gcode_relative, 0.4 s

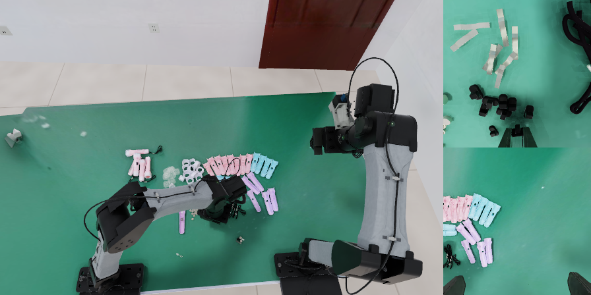R 270 -354 315, 45 1 -89, -1 -100 -2, 92. L 168 -25 18, 0 0 -100, -37 -93 0, 11. Camera -85 -31 900, 52 -3 -85, -7 -100 0

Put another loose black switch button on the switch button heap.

T2 G91 G1 X0.2 Y-0.5 Z0.3 A-0.1 B0.3 C-0.1 S25.8
